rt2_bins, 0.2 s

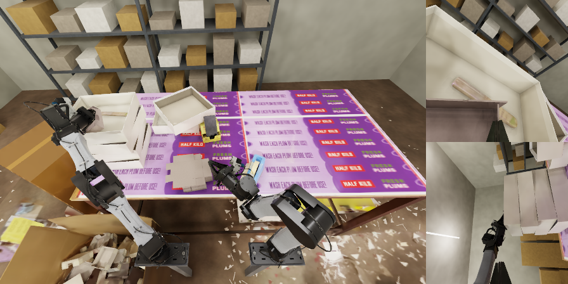R 293 27 235, 69 70 19, 1 25 -97, 0. L 516 571 337, 97 -1 -26, 16 -77 62, 1. Camera -125 6 860, 65 2 -76, 0 -100 -2

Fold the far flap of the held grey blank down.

0 128 128 128 128 128 128 255 127 131 120 155 140 128 255
